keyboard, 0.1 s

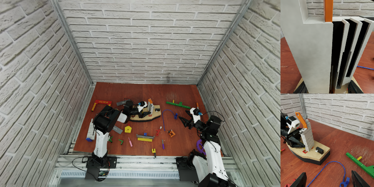R 316 705 370, -62 22 75, 77 -1 64, 70. L 79 820 476, 95 18 25, 26 -1 -97, 61. Camera 915, 1 79 62, 100 -2 0

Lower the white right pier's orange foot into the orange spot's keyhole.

R> x1 L> w1 e2 x2
